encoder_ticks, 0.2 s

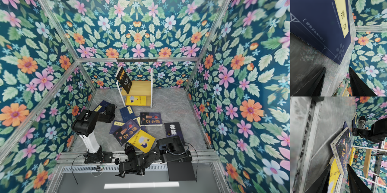R joints 102 109 52 -2 58 -32, 63 85 62, 77 43 -47, 43 19 88, 41. L joints -12 106 41 27 -35 -113, 423 317 38, 73 44 -52, 47 22 85, 57. Camera -120 -48 891, 64 -1 -77, -2 -100 0
3207,3284,2635,2021,2712,1680,41,1914,3249,2511,2360,1653,763,57

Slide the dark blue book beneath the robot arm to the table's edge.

3216,3307,2670,1987,2710,1658,40,1912,3262,2522,2353,1641,761,56
